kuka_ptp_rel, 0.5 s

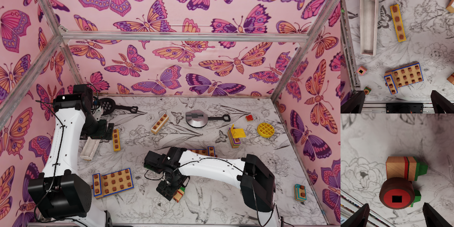R joints 65 118 95 -68 1 14, 161 51 71, -1 -2 -100, 80 -60 1, 76. L joints 8 91 96 -85 1 8, 300 343 227, 18 0 -98, -1 -100 0, 95. Camera -116 71 879, 64 -1 -77, 0 -100 1

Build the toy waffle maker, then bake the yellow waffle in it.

R: PTP_REL {A1 0.17, A2 0.59, A3 -2.22, A4 2.88, A5 0.03, A6 0.16}
R: GRIP(77.7)
L: GRIP(94.6)
